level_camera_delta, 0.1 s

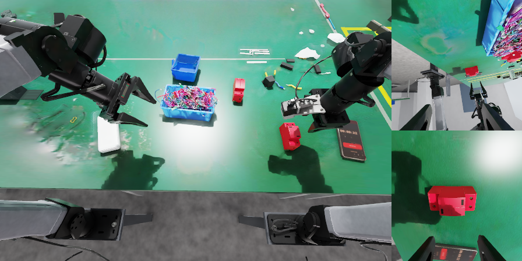R 331 449 243, -1 100 1, -1 -1 100, 55. L -126 372 230, 69 72 -8, 27 -15 95, 63. Camera 561, -1 90 43, 100 1 0

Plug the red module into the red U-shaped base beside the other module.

R499481492502500500501 L500500500500500500501
